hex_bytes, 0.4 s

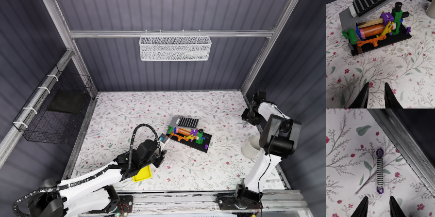R 529 808 558, 21 94 27, 79 0 -61, 35. L 0 737 331, 56 61 56, 71 0 -70, 24. Camera 872, 0 78 63, 100 0 0

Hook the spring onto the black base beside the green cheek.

8348019317F4778809A43800800800800800800BF6
